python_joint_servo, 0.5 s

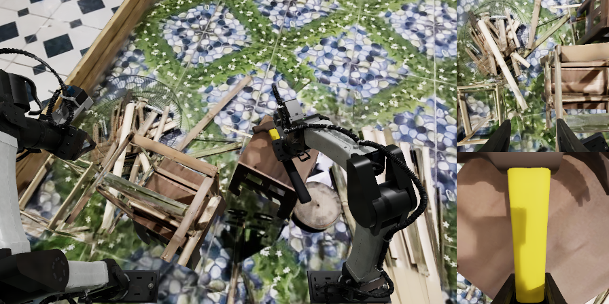R joints 19 117 79 -40 -1 1, 395 -168 285, 19 8 -98, 32 -95 -1, 30. L joints 17 87 98 -84 17 41, 305 355 538, 37 -19 -91, -45 -89 1, 47. Camera -13 3 1115, 45 1 -89, 0 -100 -1
right.servo_j([0.339, 2.035, 1.378, -0.705, -0.010, 0.022])
right.gripper.move(0.030)
left.servo_j([0.303, 1.513, 1.716, -1.462, 0.296, 0.724])
left.gripper.move(0.047)

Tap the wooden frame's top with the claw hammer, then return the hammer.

right.servo_j([0.324, 2.057, 1.320, -0.608, 0.011, 0.059])
right.gripper.move(0.000)
